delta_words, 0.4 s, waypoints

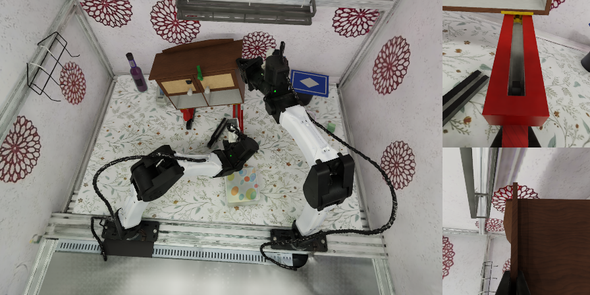R 70 585 624, -54 17 82, 26 96 -3, 6. L 82 837 499, 14 40 91, 96 -27 -3, 14. Camera 935, 1 89 46, 100 -1 0

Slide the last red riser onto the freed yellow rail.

R near 1 cw 1 close 6 L up 1 away 14 tipnear 1 cw 2 tipleft 1 close 3
